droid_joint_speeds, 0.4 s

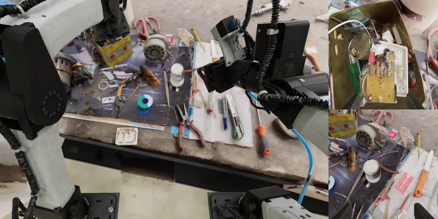R joints 9 70 46 -16 -15 -12, 349 -132 182, 69 37 -62, 47 -88 0, 72. L joints -12 126 106 -40 -21 -32, 542 177 120, 54 26 -80, 44 -90 1, 54. Camera 55 -4 558, 41 0 -91, -1 -100 0

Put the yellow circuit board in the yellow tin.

[0.00, 0.00, 0.00, 0.00, 0.00, 0.00, 0.24, 0.19, -0.47, -0.19, -0.14, 0.51, 0.83, 0.42]
